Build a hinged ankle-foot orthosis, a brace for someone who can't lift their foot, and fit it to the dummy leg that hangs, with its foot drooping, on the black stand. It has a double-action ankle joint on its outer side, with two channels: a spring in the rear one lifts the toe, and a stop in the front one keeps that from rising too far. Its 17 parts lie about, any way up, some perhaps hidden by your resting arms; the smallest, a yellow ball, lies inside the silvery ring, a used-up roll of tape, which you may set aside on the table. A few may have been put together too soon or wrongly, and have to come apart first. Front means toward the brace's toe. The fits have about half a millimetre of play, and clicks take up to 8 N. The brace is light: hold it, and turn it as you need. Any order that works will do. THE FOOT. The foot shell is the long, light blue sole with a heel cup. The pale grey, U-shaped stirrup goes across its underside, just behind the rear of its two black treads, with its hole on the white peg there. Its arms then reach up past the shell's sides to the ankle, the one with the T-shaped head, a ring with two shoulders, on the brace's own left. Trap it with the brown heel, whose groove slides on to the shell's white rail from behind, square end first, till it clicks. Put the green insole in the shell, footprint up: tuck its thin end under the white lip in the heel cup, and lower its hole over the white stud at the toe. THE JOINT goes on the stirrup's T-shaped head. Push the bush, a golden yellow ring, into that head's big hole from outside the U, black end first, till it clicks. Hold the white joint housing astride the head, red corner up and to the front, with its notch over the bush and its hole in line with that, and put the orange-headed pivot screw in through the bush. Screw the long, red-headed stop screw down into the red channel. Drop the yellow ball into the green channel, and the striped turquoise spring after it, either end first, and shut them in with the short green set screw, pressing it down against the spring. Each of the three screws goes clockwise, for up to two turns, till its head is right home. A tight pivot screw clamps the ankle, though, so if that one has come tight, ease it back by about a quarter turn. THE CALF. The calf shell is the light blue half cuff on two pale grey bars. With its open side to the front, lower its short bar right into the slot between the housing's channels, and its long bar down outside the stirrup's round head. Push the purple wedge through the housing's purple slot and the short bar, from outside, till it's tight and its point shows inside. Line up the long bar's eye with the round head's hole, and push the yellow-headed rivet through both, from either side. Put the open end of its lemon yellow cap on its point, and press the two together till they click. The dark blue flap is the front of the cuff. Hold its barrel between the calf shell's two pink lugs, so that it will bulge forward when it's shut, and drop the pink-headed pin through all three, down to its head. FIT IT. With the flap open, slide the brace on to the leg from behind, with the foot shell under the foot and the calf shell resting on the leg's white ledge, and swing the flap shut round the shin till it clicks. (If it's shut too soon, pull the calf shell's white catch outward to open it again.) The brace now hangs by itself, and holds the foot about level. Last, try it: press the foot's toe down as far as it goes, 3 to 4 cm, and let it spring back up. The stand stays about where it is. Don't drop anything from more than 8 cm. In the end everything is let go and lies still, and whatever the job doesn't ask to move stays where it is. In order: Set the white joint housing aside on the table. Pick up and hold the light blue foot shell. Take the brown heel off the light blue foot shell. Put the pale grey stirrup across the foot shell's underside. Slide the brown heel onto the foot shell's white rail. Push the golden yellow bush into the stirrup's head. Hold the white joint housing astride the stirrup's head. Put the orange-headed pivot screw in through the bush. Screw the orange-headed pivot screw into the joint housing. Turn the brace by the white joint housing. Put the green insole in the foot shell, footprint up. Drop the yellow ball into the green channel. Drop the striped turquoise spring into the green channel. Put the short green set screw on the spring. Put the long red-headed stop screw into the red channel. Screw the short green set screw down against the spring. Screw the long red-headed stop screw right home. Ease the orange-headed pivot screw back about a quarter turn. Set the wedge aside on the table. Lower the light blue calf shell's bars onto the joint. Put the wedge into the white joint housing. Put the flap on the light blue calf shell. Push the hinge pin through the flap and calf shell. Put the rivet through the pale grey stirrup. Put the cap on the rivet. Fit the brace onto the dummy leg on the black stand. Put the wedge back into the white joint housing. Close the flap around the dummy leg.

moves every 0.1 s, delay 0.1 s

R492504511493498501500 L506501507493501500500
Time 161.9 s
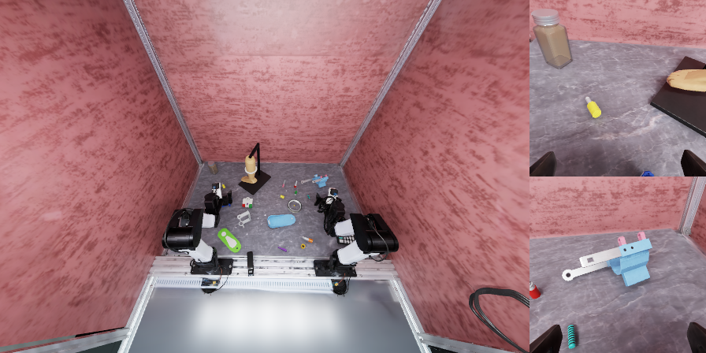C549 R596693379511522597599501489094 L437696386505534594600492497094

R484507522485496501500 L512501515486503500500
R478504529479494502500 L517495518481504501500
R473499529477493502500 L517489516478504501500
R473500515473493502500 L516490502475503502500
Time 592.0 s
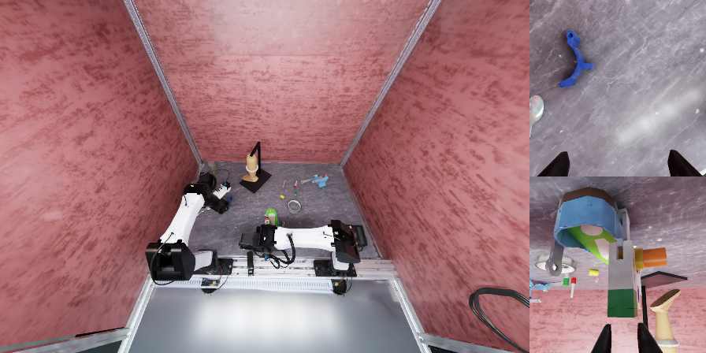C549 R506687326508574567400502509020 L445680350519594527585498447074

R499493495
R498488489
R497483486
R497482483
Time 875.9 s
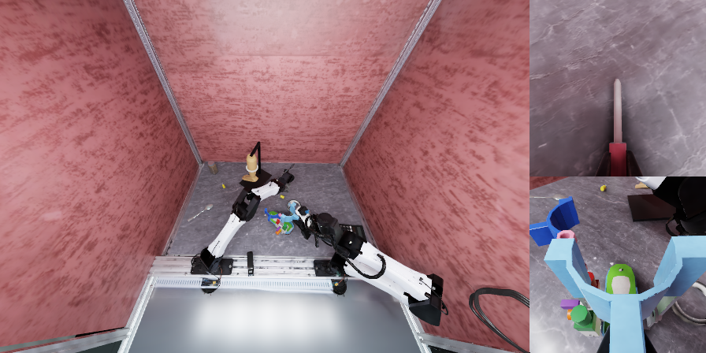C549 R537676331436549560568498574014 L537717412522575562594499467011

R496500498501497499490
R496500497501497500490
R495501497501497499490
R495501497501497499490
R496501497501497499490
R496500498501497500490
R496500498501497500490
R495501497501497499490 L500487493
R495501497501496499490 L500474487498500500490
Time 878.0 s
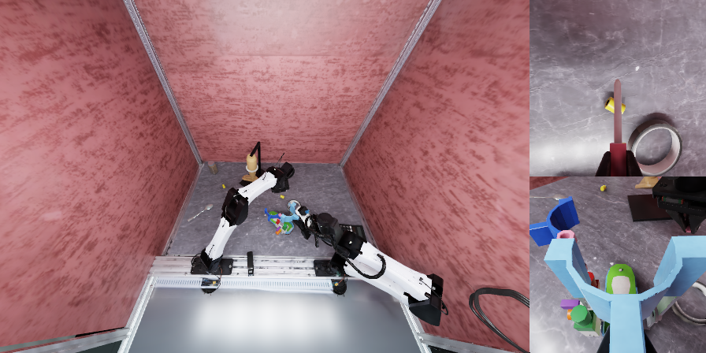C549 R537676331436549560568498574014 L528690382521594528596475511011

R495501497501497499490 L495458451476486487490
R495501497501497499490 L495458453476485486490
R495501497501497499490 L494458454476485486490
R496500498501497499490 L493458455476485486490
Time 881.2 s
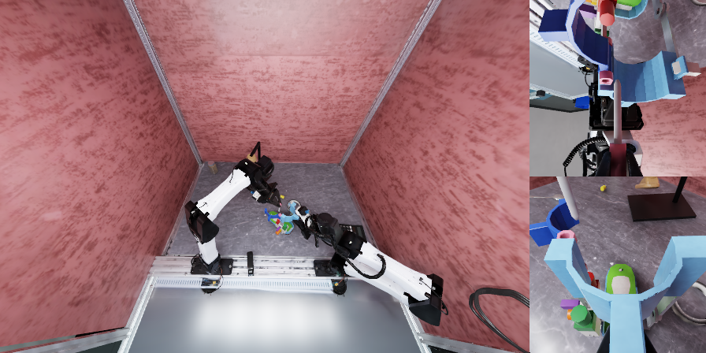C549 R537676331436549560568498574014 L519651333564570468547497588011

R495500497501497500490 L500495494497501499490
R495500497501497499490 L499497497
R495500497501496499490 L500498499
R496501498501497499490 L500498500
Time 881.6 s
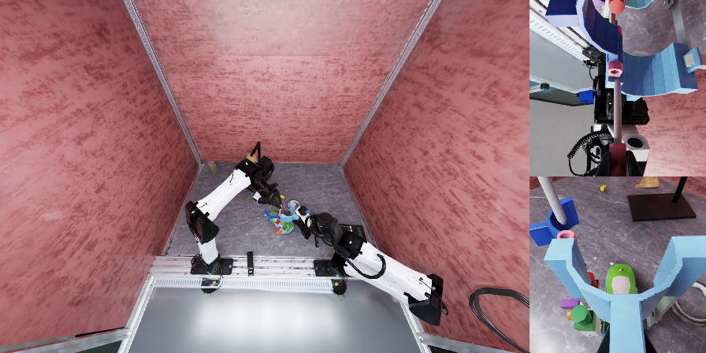C549 R537676331436549560568498574014 L519650332564568465548500588011

R496500497501497500490 L500498501
R495501497501496499490
R495501497501497499490
R495501497500497499490
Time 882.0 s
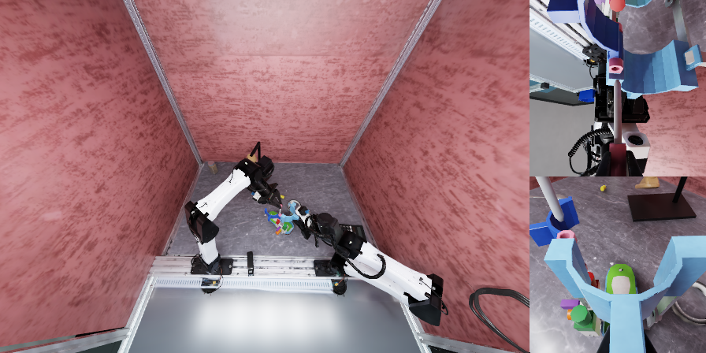C549 R537676331436549560568498574014 L519649332564568465548499588011

R495501497500497499490
R496501497501497499490
R496500497501497500490 L500503500
R496500498501497499490 L500506500
R496501497501497499490 L501508499
R495501497501497499490 L500511498
R495500497501497499490 L500510498
R496501498500497499490 L500507500
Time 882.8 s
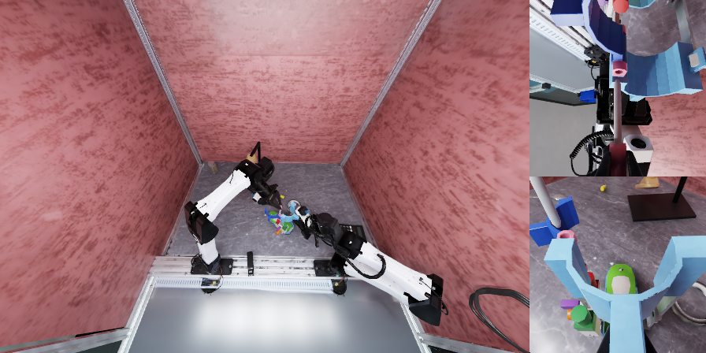C549 R537676331436549560568498574014 L519651330564568465549500587011

R496500498501497500490 L501505502
R495501497501497499490 L500504501
R495500497501496499490 L500505501
R495501497501497499490 L500505501
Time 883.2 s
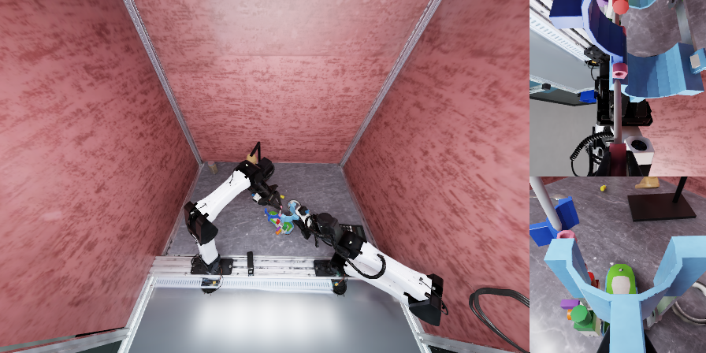C549 R537676331436549560568498574014 L519651331564568465549499587011

R496500497501497500490 L500504501
R495501497501497499490 L500503501
R496501497500497499490
R496501498500497499490
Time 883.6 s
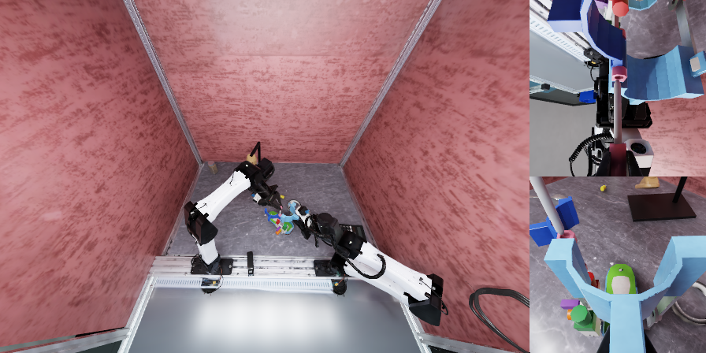C549 R537676331436549560568498574014 L519652331564568465548500588011

R496501498501497499490
R495501497501497499490
R495501497501496499490 L500503501
R495501497501497499490 L501505502500500500490
R495500497501497499490 L501508502
R495501497501497499490 L501509501
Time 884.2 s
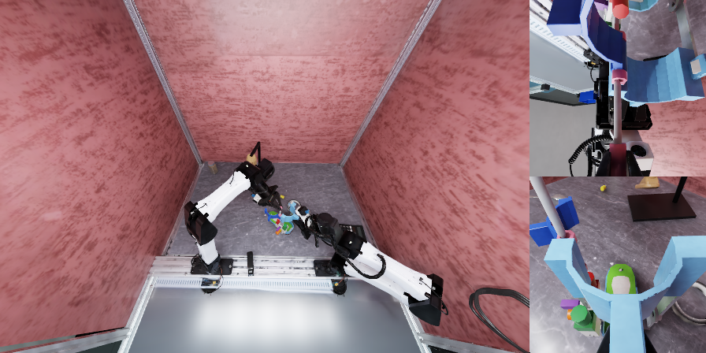C549 R537676331436549560568498574014 L520653331564568465548500588011

R496501498501497499490 L501509501
R496501498501497499490 L501508501
R496501498500497500490 L501506501
R495501497500497500490 L500507500
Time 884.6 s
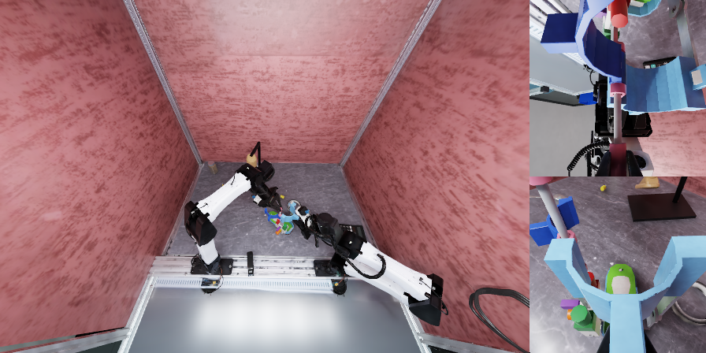C549 R537676331436549560568498574014 L520656331564568465548500588011

R495500497501496500490 L500507500
R495500497501497499490 L500507500
R495501497500497499490 L501507501
R495501497500497499490 L501508501
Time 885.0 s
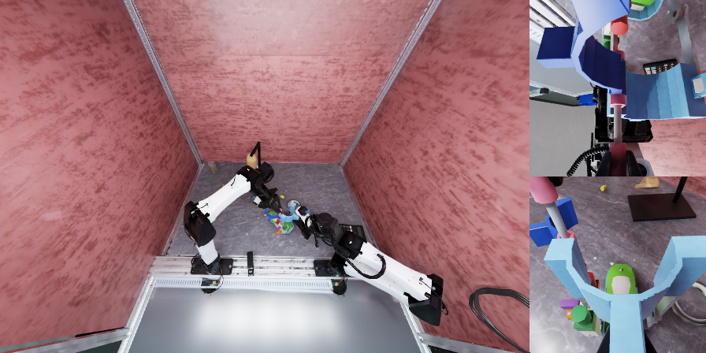C549 R537676331436549560568498574014 L520658331564568465548499588011

R496500498501497500490 L501508500
R495500497501497500490 L501509501
R495500497500497500490 L501509501
R495501497500497499490 L500508500
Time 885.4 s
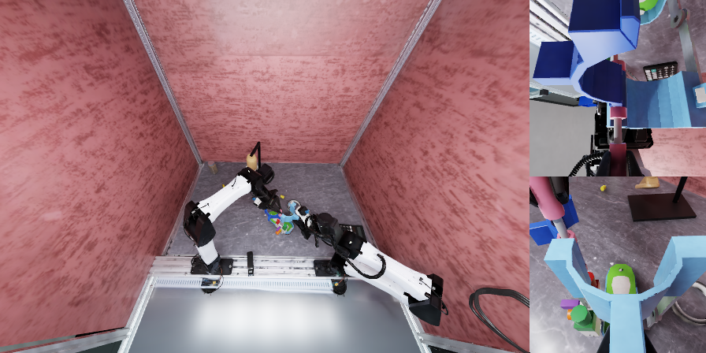C549 R537676331436549560568498574014 L520661331564568465548500588011

R496501498501497499490 L501508500
R495500497501497500490 L501507500
R495501497500497499490 L501507500
R495501497500497499490 L501508500
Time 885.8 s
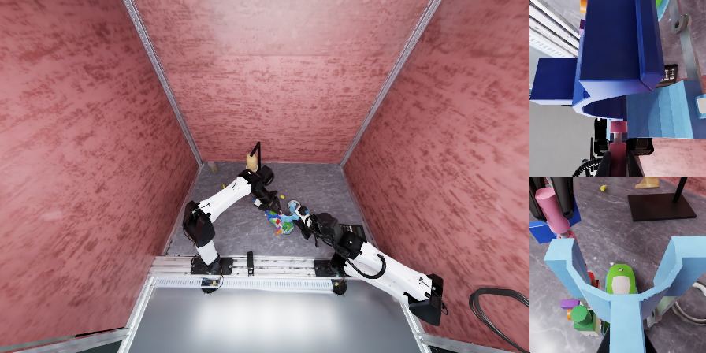C549 R536676331436549560568498574014 L520663331564568465548499588011

R496500498501497500490 L501509500
R496501498501497500490 L501508500
R495501497500497499490 L501505500
R495501497500497499490 L501505500
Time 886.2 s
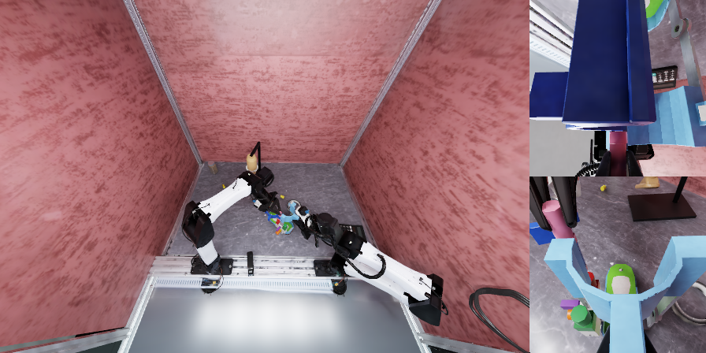C549 R537676331436549560568498574014 L520665331565568466548498588011

R495500497501497500490 L501505500
R496500497501497500490 L500505500
R495500497501497500490 L500505500
R495501497500497499490 L500505500
R495501497500497500490 L500505500
R496500498501497500490 L500500500500500500490
R495500498501497500490
R495500497501497500490
R495500497501496500490
R495500497501497500490 L500500500500500500514
R495500497501497500490 L500500500500500500512
R495500497501497500490 L500500500500500500510
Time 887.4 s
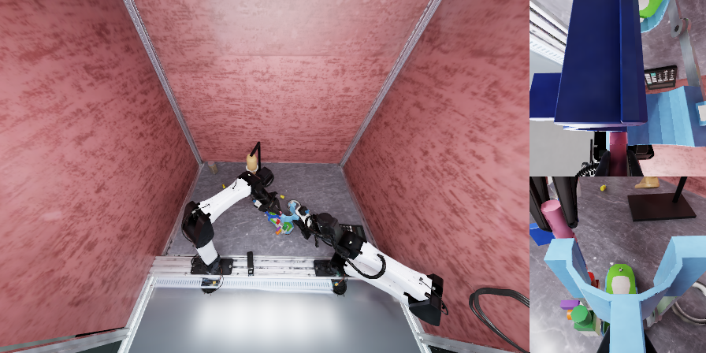C549 R537676331437549560568498574014 L520665330565568465548499588022

R496501498500497499490 L500498501
R496501498500497499490 L500498502
R495501497500497500490 L500498502
R495501497500496500490 L500498502
R495501497500496499490 L500498502
R495500497501496499490 L490489507
R495500496501496499490 L480480512
R495500496501496499490 L469477517503498501513
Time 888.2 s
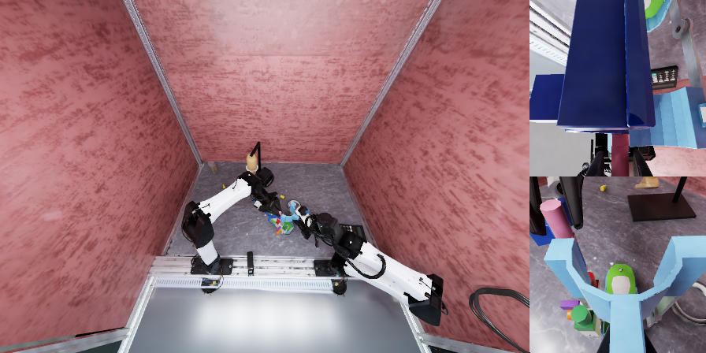C549 R537676331436549560568498574014 L519663332565568467548497588022

R495501497501496499490 L461482516504499502513
R495501497501497499490 L469493506502500503507
R495501497501497499490 L467501505505501505500
R495500497501497499490 L464504507509501506500
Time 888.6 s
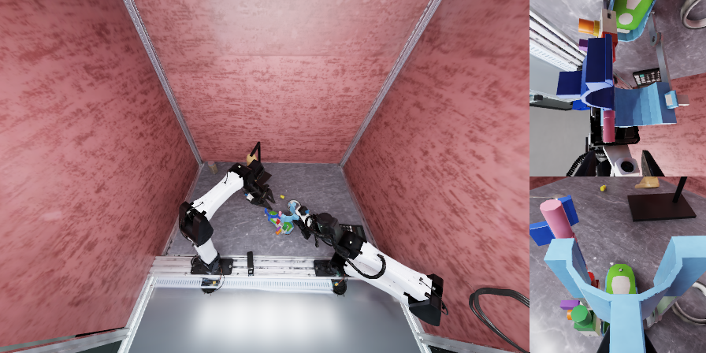C549 R537676331436549560568498574014 L510660338565570471544496589035

R495501497501497499490 L457506511512500507500
R495501497501497499490 L455512515510501508500
R496500497501497499490 L458517517508503509500
R496501498501497499490 L461522519506505510500
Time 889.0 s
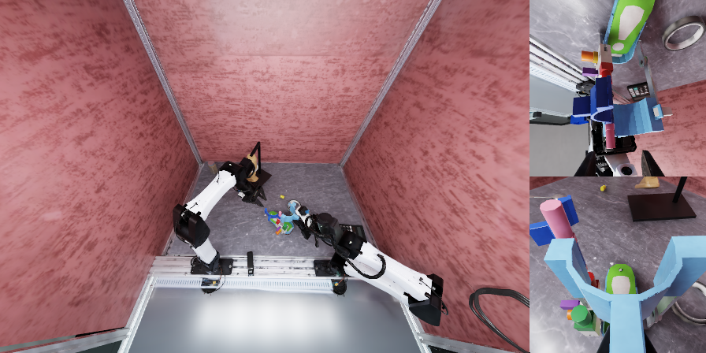C549 R537676331436549560568498574014 L498661345562576481543488590035

R495501497501497499490 L463527520504507511500
R495500497501497500490 L465530522503508512500
R496500498501497500490 L466528524503509512500
R495501497501497499490 L466526524504509513500
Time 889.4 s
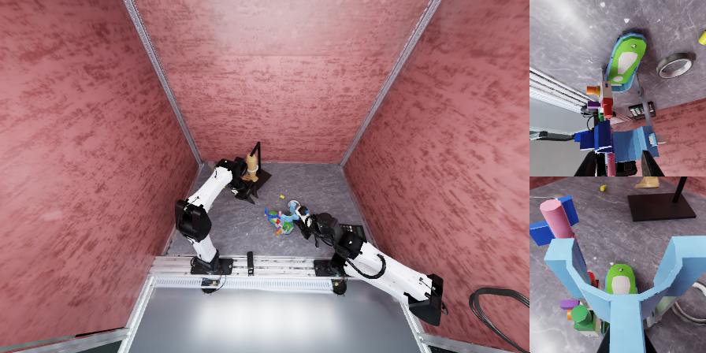C549 R537676331436549560568498574014 L488669353553583482547489588035

R495501497500497499490 L466525524504510514500
R495500497501497500490 L465526522504510514500
R496501497501497499490 L465526523504510515500
R496500497501497499490 L463527523505510516500
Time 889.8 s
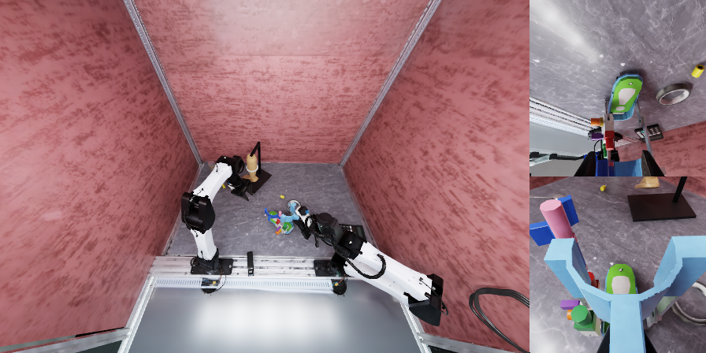C549 R537676331436549560568498574014 L479677362542589484554490583035

R495500497501497500490 L464525524505510517500
R495501498501497499490 L463524526506510517500
R495501497501497499490 L463523530507509517500
R496501497500497499490 L463522530508509517500
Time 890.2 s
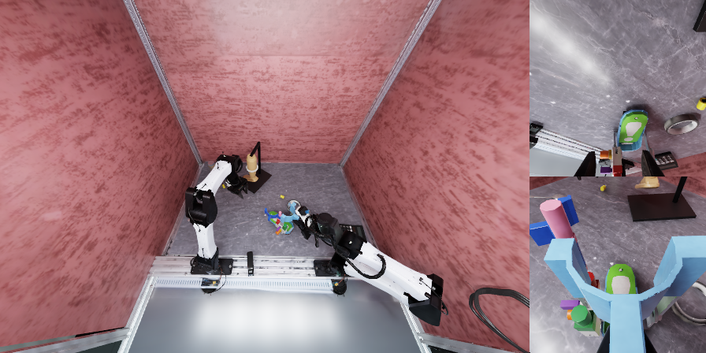C549 R537676331436549560568498574014 L470684370528595487561493579035

R496501497500497499490 L463521532508509517500
R495500497501497499490 L463520534508509516500
R495500497501497500490 L463519537509509516500
R495500498501497500490 L462519537508510515500
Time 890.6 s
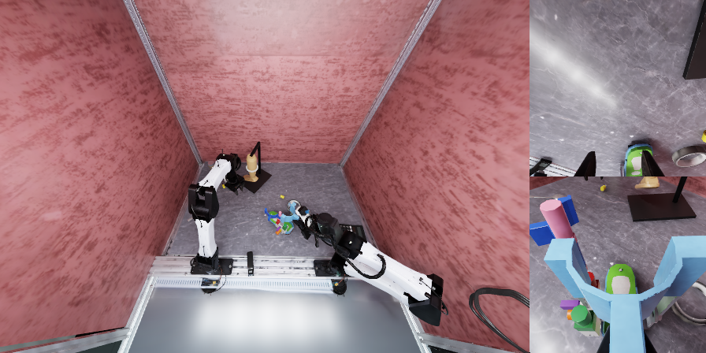C549 R537676331436549560568498574014 L461689380515599493567495574035

R496501497501497499490 L462518537508510514500
R495500497501497499490 L462517538507510514500
R495501497501497499490 L461517536506510512500
R496501498501497499490 L460517535506511511500
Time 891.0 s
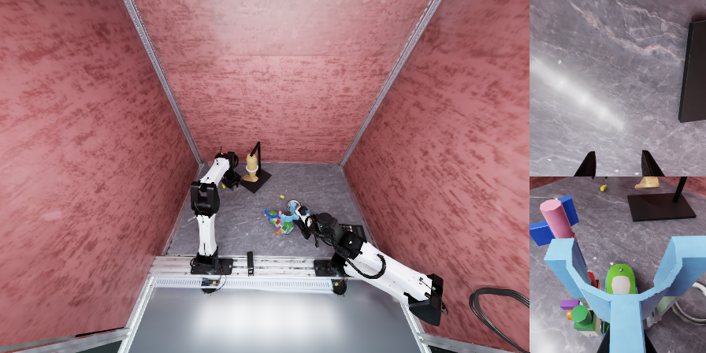C549 R537676331436549560568498574014 L452694391504600501573496569035

R496500498501497500490 L460517534505512510500
R495501497500497499490 L459518533504512509500
R495501497500497499490 L461518531503512508500
R495500497501497500490 L465517525502512507500
